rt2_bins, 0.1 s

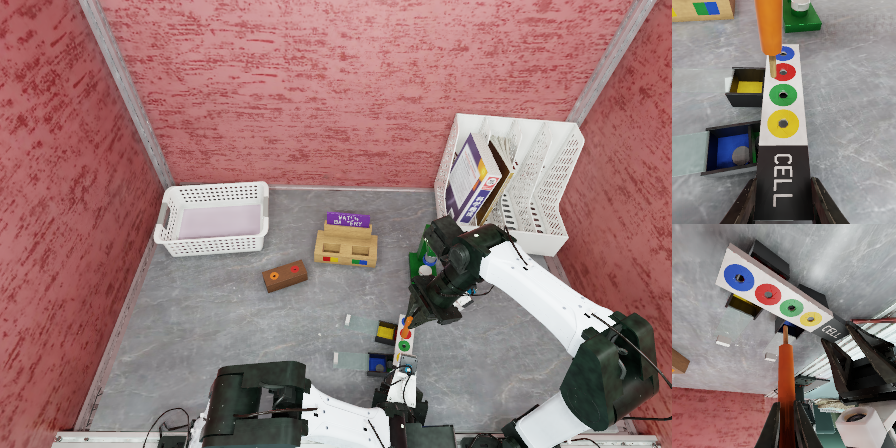R 219 -101 160, -19 45 -87, -92 -39 0, 12. L 128 -83 55, 79 -20 -58, -23 -97 2, 38. Camera -128 71 884, 64 -2 -77, 0 -100 2

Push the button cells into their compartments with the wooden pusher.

0 134 126 127 128 128 124 255 127 128 124 128 129 127 255
